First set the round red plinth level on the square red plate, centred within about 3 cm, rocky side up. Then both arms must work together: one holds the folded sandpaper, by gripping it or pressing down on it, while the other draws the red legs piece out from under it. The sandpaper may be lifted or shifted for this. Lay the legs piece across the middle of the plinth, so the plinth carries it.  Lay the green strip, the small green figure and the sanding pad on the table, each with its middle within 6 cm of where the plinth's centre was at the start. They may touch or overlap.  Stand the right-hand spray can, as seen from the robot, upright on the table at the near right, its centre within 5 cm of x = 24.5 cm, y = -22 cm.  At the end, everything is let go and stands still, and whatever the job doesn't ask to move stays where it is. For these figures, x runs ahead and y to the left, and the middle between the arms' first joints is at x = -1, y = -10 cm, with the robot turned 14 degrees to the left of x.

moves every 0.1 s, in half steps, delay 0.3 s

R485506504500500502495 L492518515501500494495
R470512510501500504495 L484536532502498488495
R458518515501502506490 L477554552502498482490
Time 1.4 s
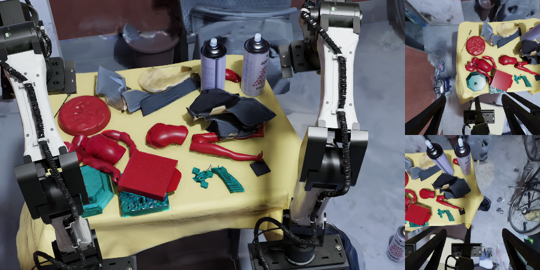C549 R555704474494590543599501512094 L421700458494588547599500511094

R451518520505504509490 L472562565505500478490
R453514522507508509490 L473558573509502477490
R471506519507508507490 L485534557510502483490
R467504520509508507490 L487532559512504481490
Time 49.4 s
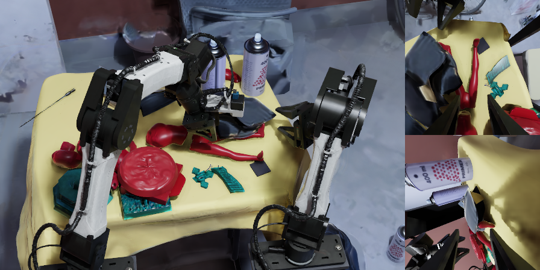C549 R549763497428535560516592465052 L511757478545589495482504402046

L507518489496510516500
L509518491496508514500
L505520489496508514500
L506518487496508514500
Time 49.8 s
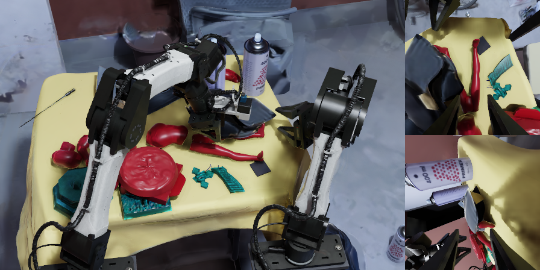C549 R549763497428535560516592465052 L514758479539592493476503403046

L502516488497506512500
L500512486497504510500
L498512486495504507500
L498510486495502507500
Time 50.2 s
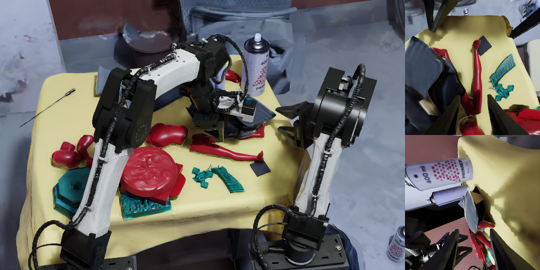C549 R549763497428535560516592465052 L515760480536593493473503404046

L498510486497502508500
L498510488497502508500
L500510488497502506500
L499508492
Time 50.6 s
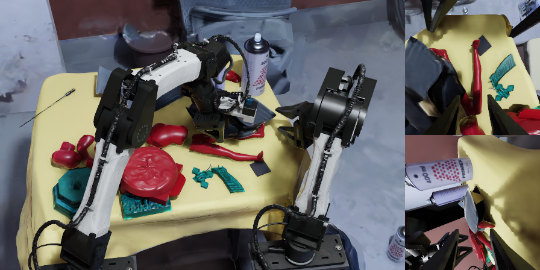C549 R549763497428535560516592465052 L515760479535593492473502404046

L499506496
hold
hold
hold
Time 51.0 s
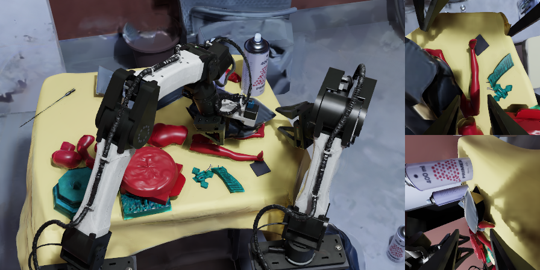C549 R549763497428535560516592465052 L515761478533594491472500404046

R489506511 L502524496500504500500
R477514519 L507548491498508500500
R479514520 L507546491498508500500
R481518520 L507558493500506500500
R490526519 L506554499
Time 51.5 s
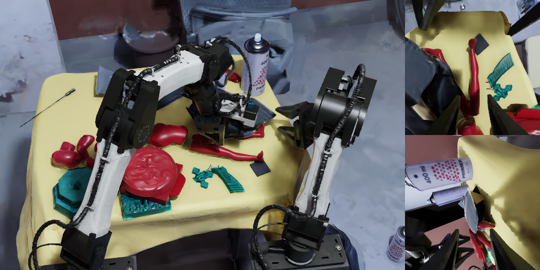C549 R548763497427535559516592465052 L515762478533594490471500404046

R490528519 L508552503504504497500
R490526515 L507542505504502497500
R490526517 L507538505504502497500
R490526517 L505534505
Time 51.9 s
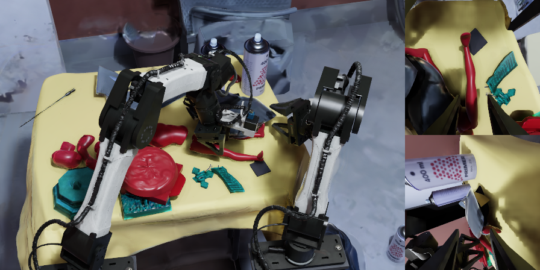C549 R545763500427534559516593466052 L515769476531594487469498405046

R488528517 L505532505
R490524515 L504530502
R492522517 L504522502
R492522517 L504516502
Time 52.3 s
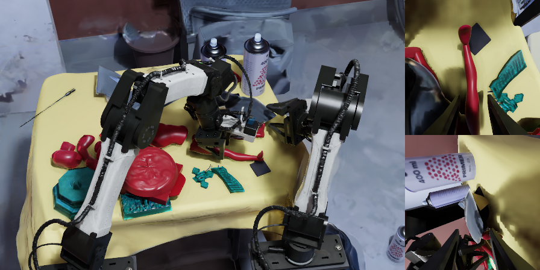C549 R543765501427534559516593466052 L516773476531594488469498405046

R490524519 L504514502
R492522517 L502512500
R496518516 L502512500
R502514514 L502510500
